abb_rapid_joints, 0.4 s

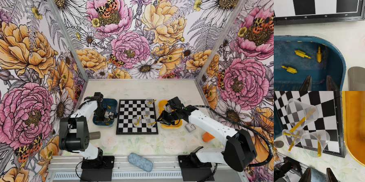R joints 29 76 51 -40 -25 47, 227 -97 128, 13 55 -82, -18 -80 -57, 24. L joints 1 90 59 -60 7 95, 261 290 79, 0 -13 -99, -100 6 -1, 24. Camera -126 68 879, 64 -1 -77, -1 -100 1
T_ROB_R: MoveAbsJ [29.2,76.0,51.0,-40.0,-25.2,47.5], vmax, fine, tool0;
T_ROB_R: g_MoveTo 24.3;
T_ROB_L: MoveAbsJ [1.3,90.0,59.4,-59.5,6.9,94.7], vmax, fine, tool0;
T_ROB_L: g_MoveTo 23.8;

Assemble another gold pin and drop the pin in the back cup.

T_ROB_R: MoveAbsJ [29.5,76.8,50.9,-38.9,-24.8,47.6], vmax, fine, tool0;
T_ROB_R: g_MoveTo 25.4;
